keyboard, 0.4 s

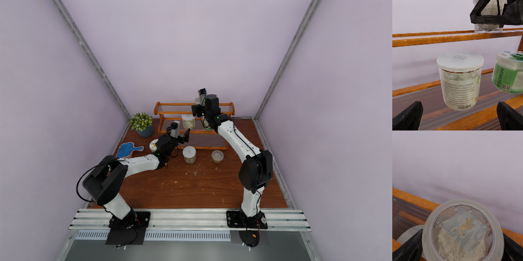R 10 467 595, -35 30 89, 93 -1 36, 90. L -99 565 497, 39 -1 92, 92 0 -39, 89. Camera 780, -2 77 64, 100 2 0

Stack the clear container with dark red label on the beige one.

R> x36 L> f5 w8 k1 q1 j1
